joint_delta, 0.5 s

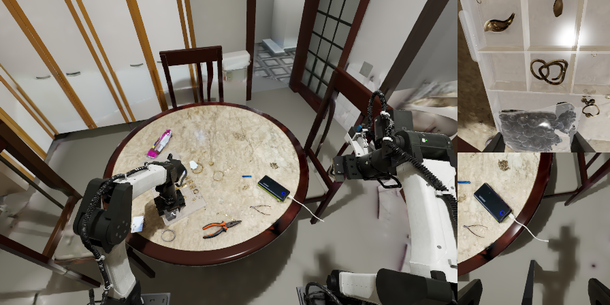R joints -13 76 97 -85 -7 -11, 269 -351 310, 46 2 -89, 0 -100 -2, 94. L joints -15 111 74 -60 -3 -43, 309 236 33, -9 9 -99, 46 -88 -12, 56. Camera -96 6 799, 69 -1 -72, -4 -100 -2

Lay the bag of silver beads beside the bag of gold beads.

L683510646401487715497
